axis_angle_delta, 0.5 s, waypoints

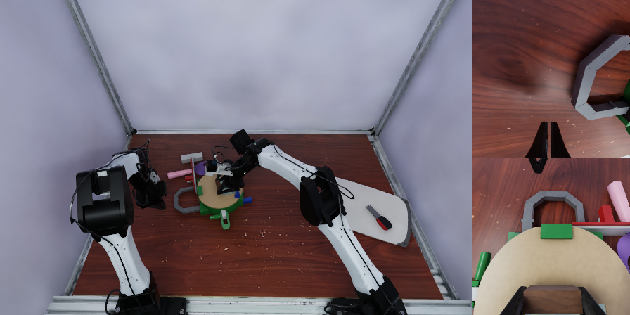R 394 130 74, -14 69 -71, 98 20 0, 46. L 327 332 44, -3 -25 -97, 28 -93 23, 5. Camera -155 47 862, 66 2 -75, 1 -100 -2

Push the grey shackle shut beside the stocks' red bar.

right position: -0.2 -0.1 -0.3; rotation: -0.44 0.82 0.38 0.5; gripper: 0.0
left position: 1.1 -1.0 -1.4; rotation: -0.01 -0.87 -0.49 6.7; gripper: 0.4
